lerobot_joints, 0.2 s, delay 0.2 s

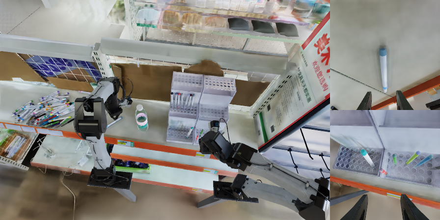R joints 58 54 42 -44 23 47, 185 -135 147, 61 23 -76, 14 -97 -19, 48. L joints 5 111 83 -70 -7 52, 324 360 60, -14 11 -98, -73 -68 3, 35. Camera -157 44 926, 54 3 -84, 9 -100 2
{"right_j1.pos": 58.4, "right_j2.pos": 54.2, "right_j3.pos": 42.0, "right_j4.pos": -43.7, "right_j5.pos": 23.1, "right_j6.pos": 46.8, "right_grip.pos": 52, "left_j1.pos": 5.3, "left_j2.pos": 111.0, "left_j3.pos": 83.0, "left_j4.pos": -69.6, "left_j5.pos": -7.2, "left_j6.pos": 52.0, "left_grip.pos": 38}

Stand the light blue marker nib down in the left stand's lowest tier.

{"right_j1.pos": 58.4, "right_j2.pos": 54.2, "right_j3.pos": 42.0, "right_j4.pos": -43.7, "right_j5.pos": 23.1, "right_j6.pos": 46.8, "right_grip.pos": 53, "left_j1.pos": 4.3, "left_j2.pos": 112.9, "left_j3.pos": 84.0, "left_j4.pos": -68.6, "left_j5.pos": -7.9, "left_j6.pos": 49.3, "left_grip.pos": 39}
